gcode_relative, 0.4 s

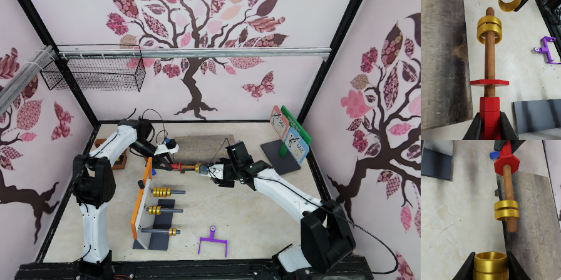R 317 -77 152, 38 57 -73, 91 -8 42, 36. L 370 101 133, -23 -70 -68, -97 13 20, 20. Camera -124 -51 889, 64 -2 -77, -2 -100 0

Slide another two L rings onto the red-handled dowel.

T1 G91 G1 X16.7 Y-5.3 Z1.1 A-0.8 B-2.0 C-0.9 S29.4
T2 G91 G1 X0.0 Y0.0 Z0.0 A0.0 B0.0 C0.0 S0.0
